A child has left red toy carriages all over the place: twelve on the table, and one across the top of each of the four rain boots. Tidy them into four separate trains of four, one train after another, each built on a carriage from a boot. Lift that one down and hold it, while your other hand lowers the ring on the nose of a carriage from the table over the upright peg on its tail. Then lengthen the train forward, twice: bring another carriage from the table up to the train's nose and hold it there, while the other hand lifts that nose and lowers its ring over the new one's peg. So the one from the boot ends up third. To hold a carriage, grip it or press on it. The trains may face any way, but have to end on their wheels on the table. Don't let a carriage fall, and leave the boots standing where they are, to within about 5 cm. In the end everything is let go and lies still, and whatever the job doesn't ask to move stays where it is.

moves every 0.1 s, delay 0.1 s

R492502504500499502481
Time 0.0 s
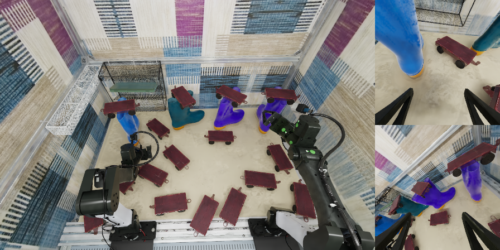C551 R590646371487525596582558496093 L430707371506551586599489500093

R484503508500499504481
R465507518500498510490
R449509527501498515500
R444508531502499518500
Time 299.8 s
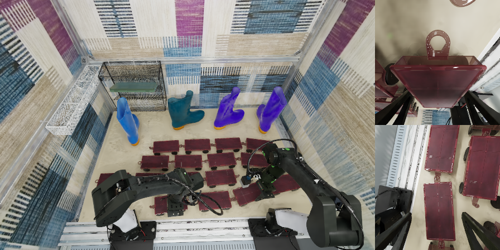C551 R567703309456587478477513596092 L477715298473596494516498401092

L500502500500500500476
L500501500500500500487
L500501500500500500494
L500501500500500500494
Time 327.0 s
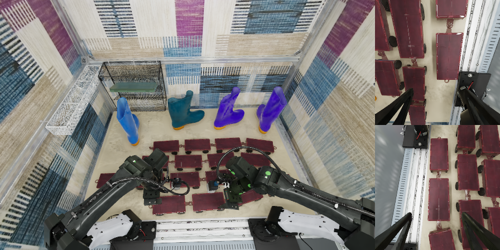C551 R526691300439579492492503600092 L465690305512599499507498400092

hold
hold
hold
hold
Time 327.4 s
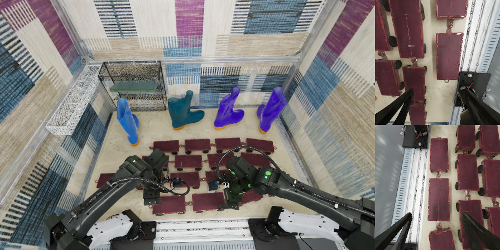C551 R526691300439579492492503600092 L465690305512599499507498400092

done
